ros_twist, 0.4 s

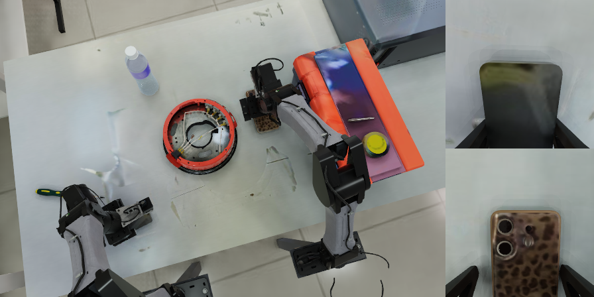R 492 -167 21, 34 -1 -94, 0 -100 1, 91. L 241 313 23, -1 -17 -98, -97 -22 5, 64. Camera 153 49 949, 24 -7 -97, -26 -97 0

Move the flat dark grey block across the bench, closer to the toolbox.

right_twist: {linear: {x: 0.006, y: 0.030, z: 0.135}, angular: {x: 0.00, y: -0.14, z: 0.02}}
right_gripper: {position: 0.092}
left_twist: {linear: {x: -0.026, y: -0.120, z: 0.050}, angular: {x: 0.03, y: -0.01, z: 0.35}}
left_gripper: {position: 0.024}
